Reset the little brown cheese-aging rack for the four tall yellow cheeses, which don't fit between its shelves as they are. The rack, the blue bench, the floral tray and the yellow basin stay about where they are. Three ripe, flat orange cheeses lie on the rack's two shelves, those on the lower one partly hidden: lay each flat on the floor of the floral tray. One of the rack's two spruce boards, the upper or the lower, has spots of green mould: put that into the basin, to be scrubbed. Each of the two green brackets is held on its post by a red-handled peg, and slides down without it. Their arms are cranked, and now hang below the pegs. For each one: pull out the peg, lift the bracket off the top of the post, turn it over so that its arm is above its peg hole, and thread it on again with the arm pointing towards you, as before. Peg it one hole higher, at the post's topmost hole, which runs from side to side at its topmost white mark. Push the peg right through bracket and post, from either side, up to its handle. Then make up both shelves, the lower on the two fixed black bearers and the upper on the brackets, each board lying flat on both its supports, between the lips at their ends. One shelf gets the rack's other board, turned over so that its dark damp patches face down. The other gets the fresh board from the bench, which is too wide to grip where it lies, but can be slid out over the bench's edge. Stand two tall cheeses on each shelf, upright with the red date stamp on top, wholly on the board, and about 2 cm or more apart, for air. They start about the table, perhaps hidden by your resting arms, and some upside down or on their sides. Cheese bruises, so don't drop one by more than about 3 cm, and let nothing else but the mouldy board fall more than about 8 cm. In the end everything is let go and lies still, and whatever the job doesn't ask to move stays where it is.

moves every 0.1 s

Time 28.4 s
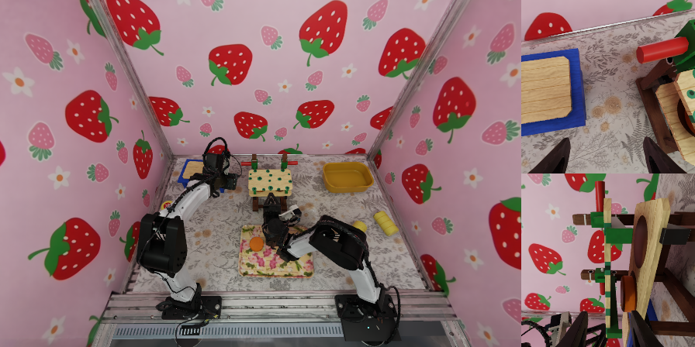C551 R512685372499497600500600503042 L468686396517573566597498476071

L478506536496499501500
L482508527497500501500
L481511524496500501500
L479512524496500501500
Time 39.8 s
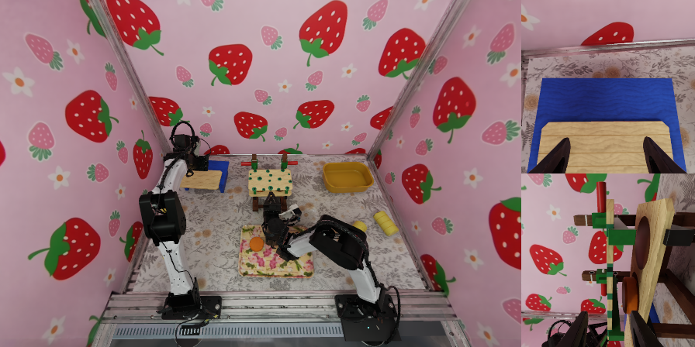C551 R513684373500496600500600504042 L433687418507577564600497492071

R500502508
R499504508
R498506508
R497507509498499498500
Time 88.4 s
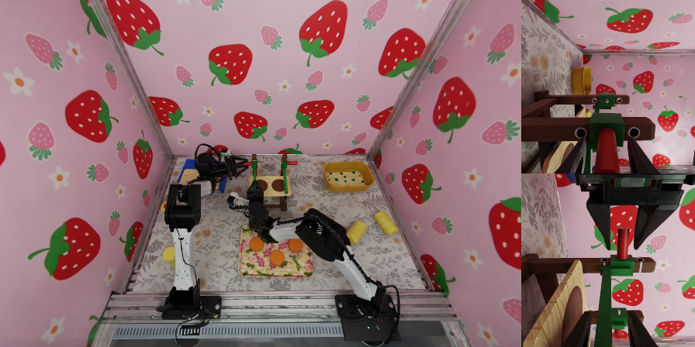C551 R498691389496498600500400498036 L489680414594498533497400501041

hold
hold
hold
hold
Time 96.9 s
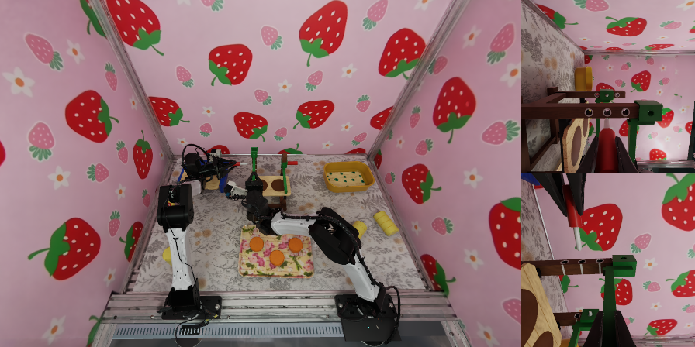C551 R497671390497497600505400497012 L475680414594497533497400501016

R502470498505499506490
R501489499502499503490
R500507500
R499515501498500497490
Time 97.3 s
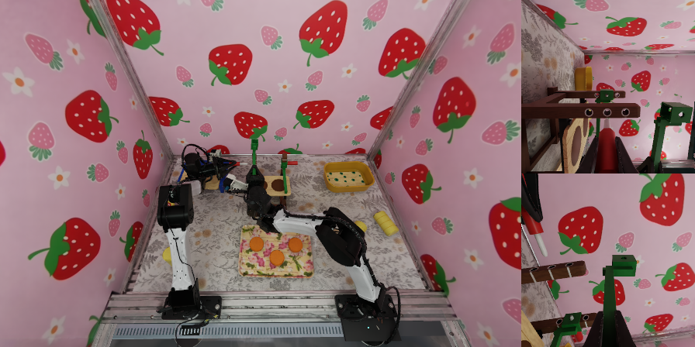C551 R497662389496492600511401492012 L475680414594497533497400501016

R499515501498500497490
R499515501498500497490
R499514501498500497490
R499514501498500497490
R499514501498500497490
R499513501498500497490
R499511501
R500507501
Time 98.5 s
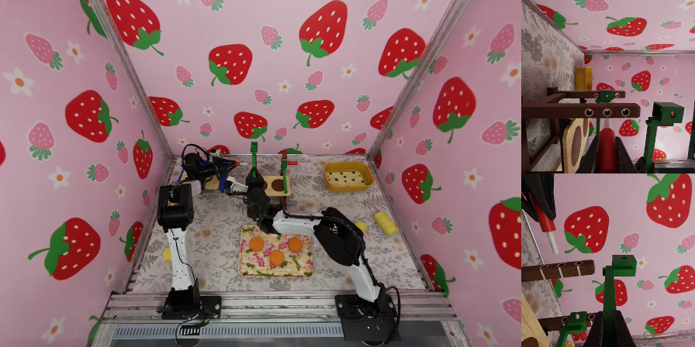C551 R497666389496494600509401494012 L475680414594497533497400501016

hold
hold
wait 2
R499491500499501499490 L501495500
R498483500498501497490 L502489501
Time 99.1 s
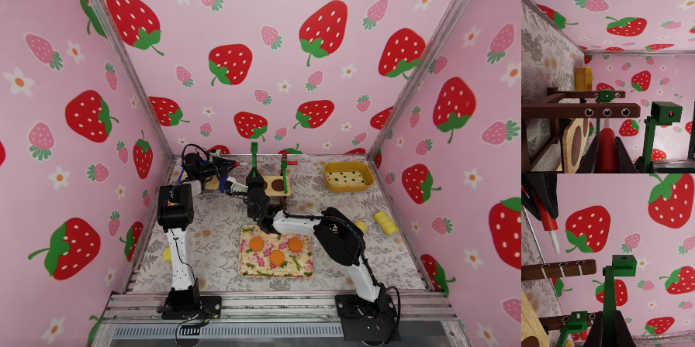C551 R497667389496495600507400496012 L475680414594497533497400501016

R498474500497502495490 L503484501
R498464500497502496490 L504479502
R500460499498502497490 L504474502
R502459497498502497490 L505468502
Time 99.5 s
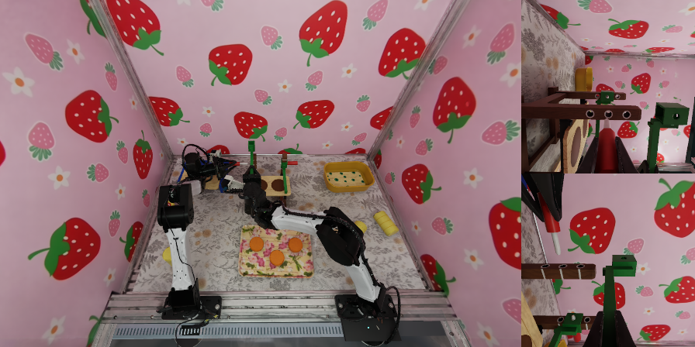C551 R495665391496501600499400501012 L475681415594498534497400504016

R504460495 L505469501503501501490
R505458494500503500490 L504471500504501501490
R506457494502503502490 L502474499505501501490
R507457494502503503490 L502477499504501500490
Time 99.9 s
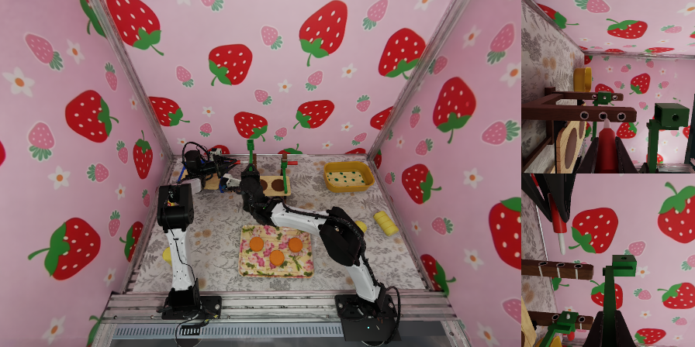C551 R495663391496505600493400504012 L476679415594499533497400505016

R508458494502503503490 L502478499504501500490
R508460494502503526490 L502478499504501500490
R508460493503504550490 L502479498504501500490
R509461493503504570490 L502484498503501500490
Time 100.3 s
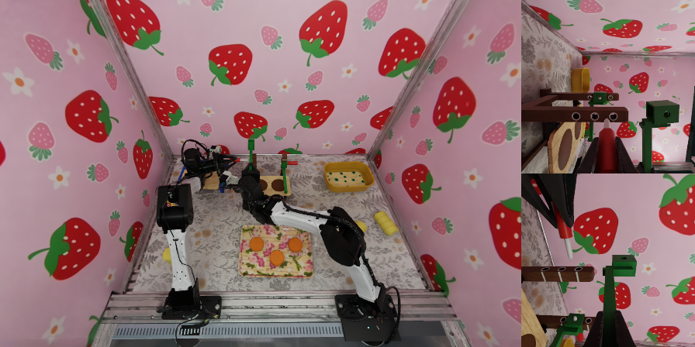C551 R494662391497507600504400507012 L476675415594498533497400502016

R509461493503504581490 L502492498
R508460493503504586490 L501500499
R508460493503504589490 L500505499
R508461493503504590490 L500505500
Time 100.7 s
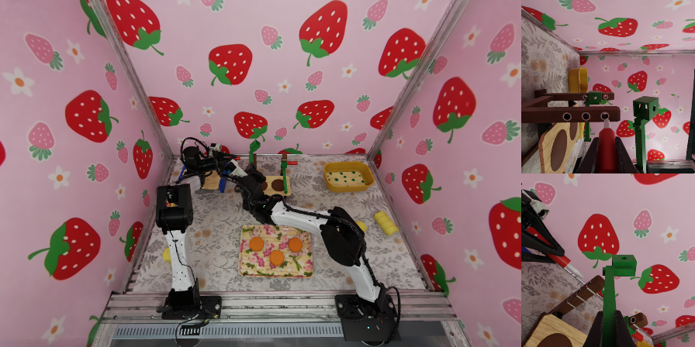C551 R492662391497506600568427506012 L477672415594497533497400500016

R508462494503504590490 L500505500
R508462493503504590490 L500505500
R508462493503504590490 L500505500
R507462493503504590490 L499505500
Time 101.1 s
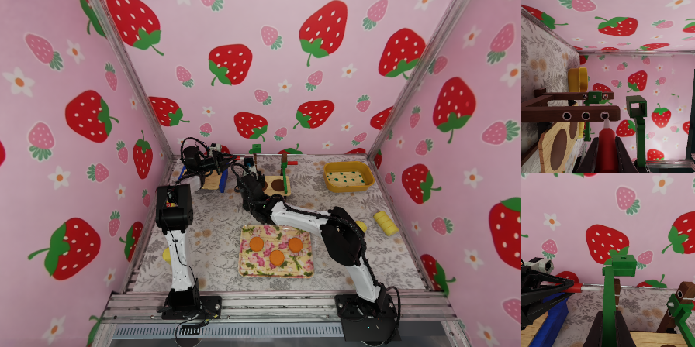C551 R491660391498506600600506502012 L477672415595497532497400500016

R508462493503504590490 L500505500
R508462494503504590490 L499505500
R508462494503504590490 L499504501
R507462493503504590490 L499504501
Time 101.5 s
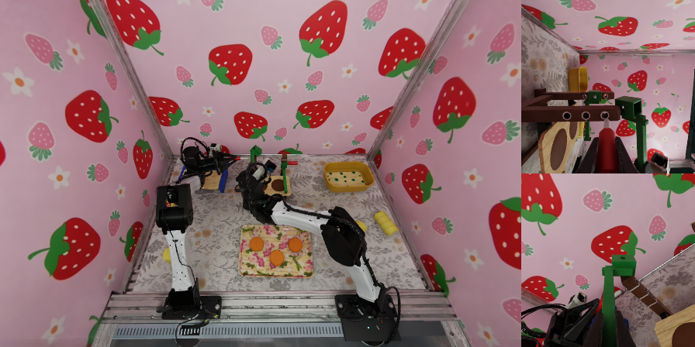C551 R492657392501505600566575496012 L477672415595497532497400500016

R505464493503503590490 L500504501
R501467493504501567490 L500504501
R496468492504498544490 L499504501
R492469491504495526490 L500504501
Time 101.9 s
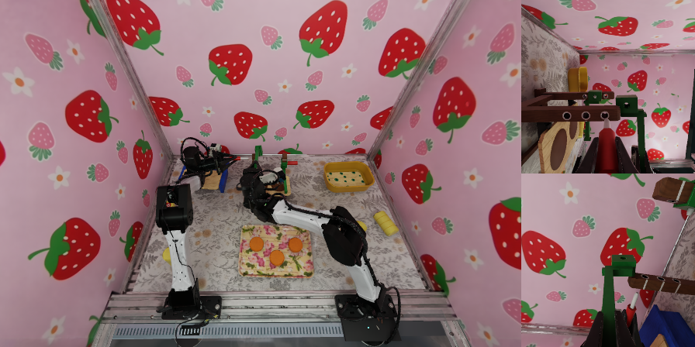C551 R497655393507505600516599494012 L477672415595497532497400500016

R489469491504494517490 L500504501
R488469490504493513490 L500504501
R488469490504492510490 L500503500
R488471491504493508490 L500503500
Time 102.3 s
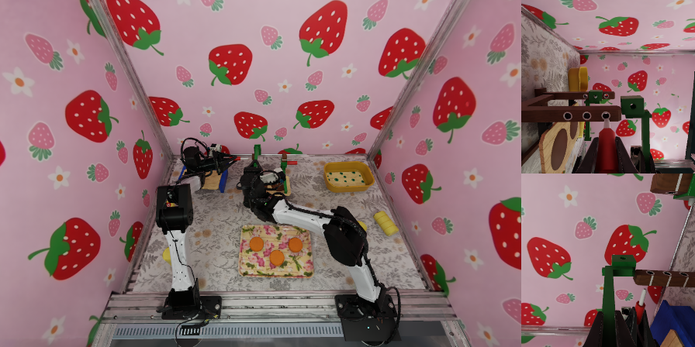C551 R495652392503504600506600496012 L477672415595497532497400500016

R491476491503494505490 L500502500
R502486497
R512498504501505499490
R513505506500506498490
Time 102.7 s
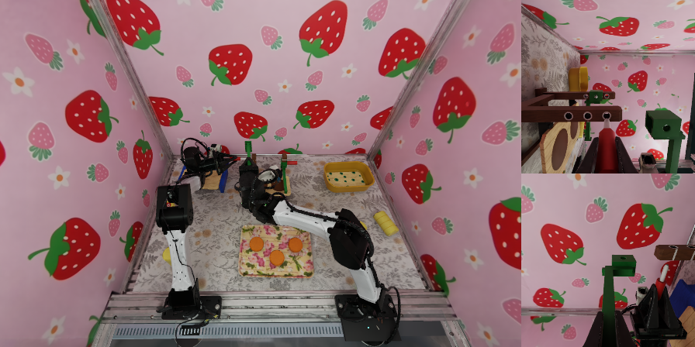C551 R491645388495501600501600499012 L477673415595498532497400500016

R512507506499506497490
R510508505499505497490
R506508503499504497490
R502508501499502497490
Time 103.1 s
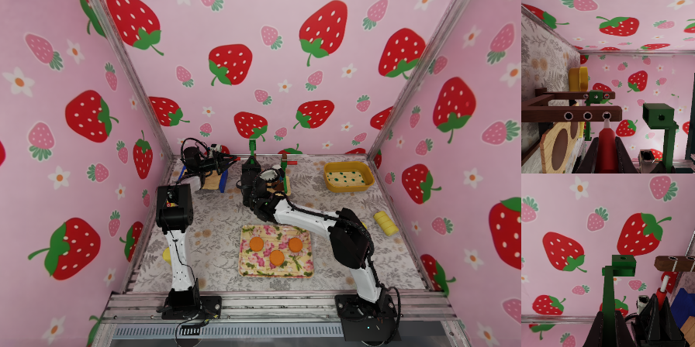C551 R494645390500501600501600499012 L477673415595498532497400500016

R499508500
R498507500
R497507500
R497507500
R497507500
R497507500
R498507500
R498507500
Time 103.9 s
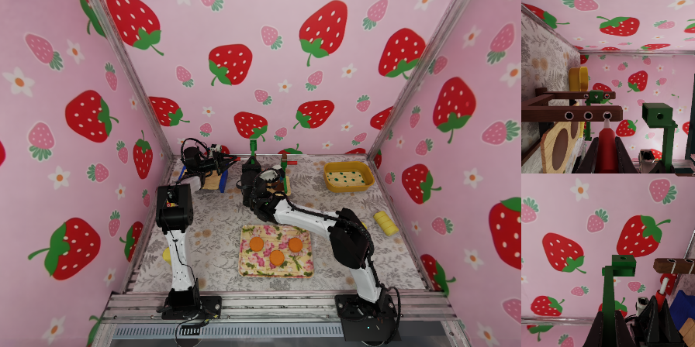C551 R494645390500501600502600499012 L477673415595498532497400501016

R498506500
R498504501
R499503501
R499503501
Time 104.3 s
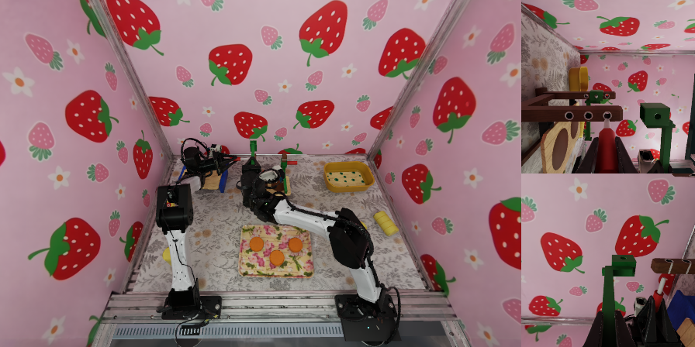C551 R494646390500501600503600499012 L477673415595498532497400501016

R499502500
hold
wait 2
R500505500
R500509500
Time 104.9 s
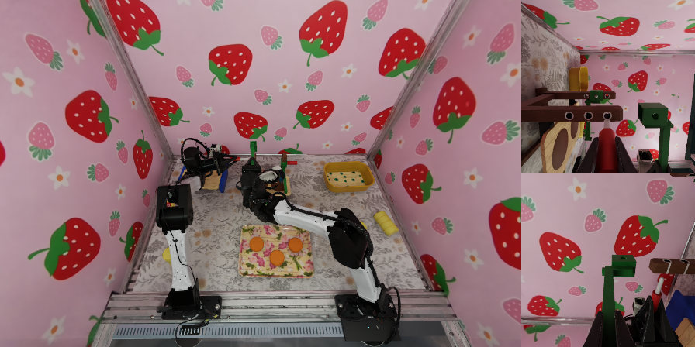C551 R494647390500502600503600498012 L477673415595498532497400501016

R501512500
R501511500499499501490
R501508500
R501504499
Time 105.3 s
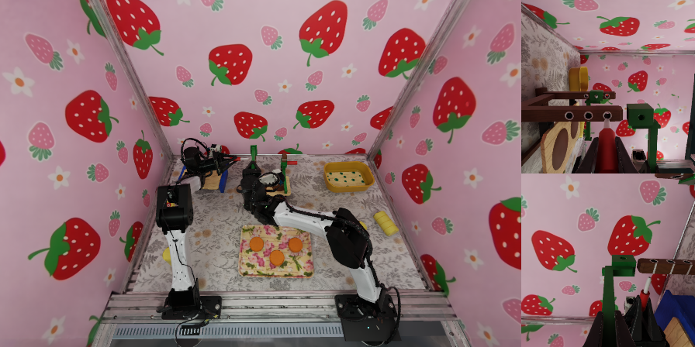C551 R494652389500503600505600497012 L477673415595498532497400501016

hold
R501498500501500503490
R501497500501500503490
R501499500501500503490
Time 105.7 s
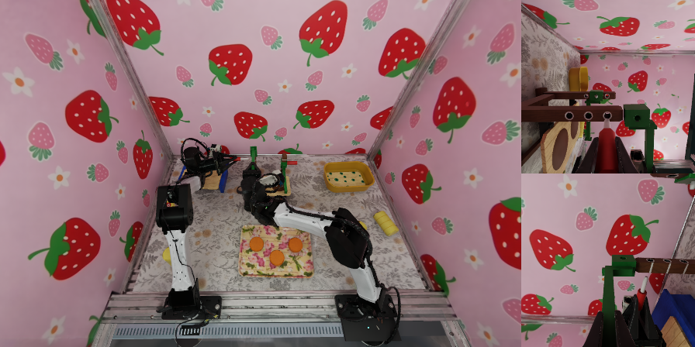C551 R494653389499504600506600496012 L477673415595498532497400501016

R501501500501500503490
R501502500501500503490
R500501501
R500502501
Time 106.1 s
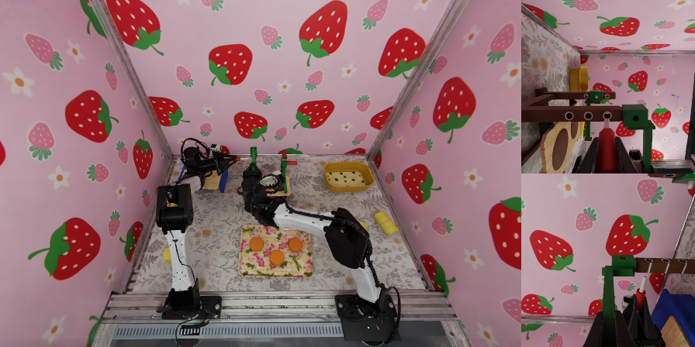C551 R494654389499503600505600497012 L477673415595498532497400501016

R500503501
R500505501
R500504501
R500504501
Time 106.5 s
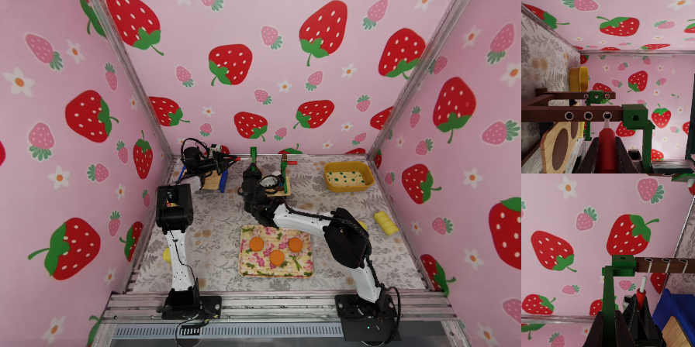C551 R494654389499502600504600498012 L477673415595498532497400501016

R500504501
R501503501
R500503500
R501503501
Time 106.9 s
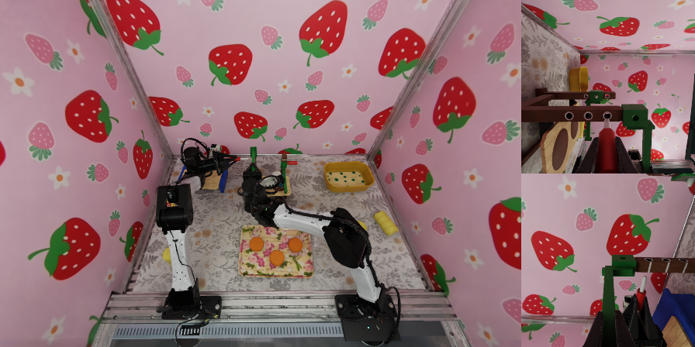C551 R494654389499502600503600498012 L477673415595498532497400501016

R501503501
R501503501
R500503500
R500503500
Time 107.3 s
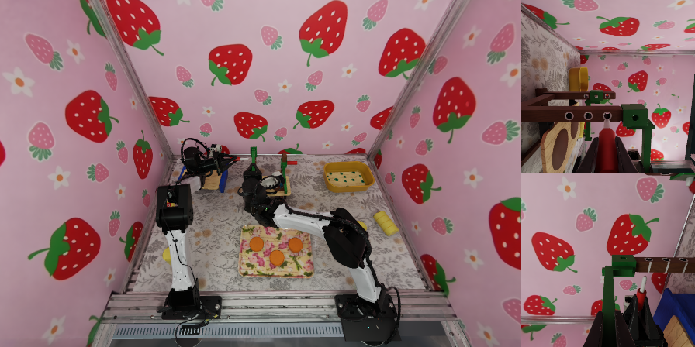C551 R494655389499502600502600498012 L477673415595498532497400501016

R500502500
R500502500
R500502500
R500502500
R500502500
R500502500
R500502500
R500502500
R500502500
R500502500
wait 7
R500499500
R501496501
R501494501
R501492501
R500490500
